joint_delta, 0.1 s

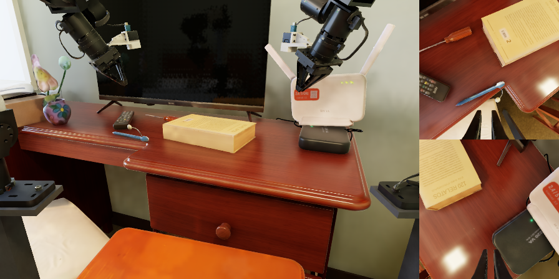R joints 34 75 59 -44 0 -1, 273 -219 169, 42 28 -86, 56 -83 0, 9. L joints -12 90 74 -49 23 38, 346 261 178, 30 -46 -84, -83 -56 1, 13. Camera -410 -9 273, 94 3 -34, 3 -100 -1

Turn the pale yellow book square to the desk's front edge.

R516562492594482476499 L471562503560547566494
